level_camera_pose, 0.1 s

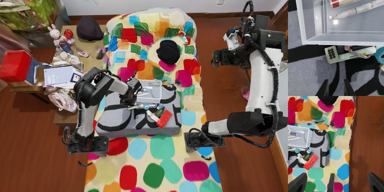R 354 522 462, -3 88 47, 100 0 6, 94. L -97 912 441, 1 99 13, 100 -1 -6, 23. Camera 996, 0 88 48, 100 0 0
R588631366497588547600500506094 L476728360501599513600499494023

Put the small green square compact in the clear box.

R588630366 L475730362497598518599501510022
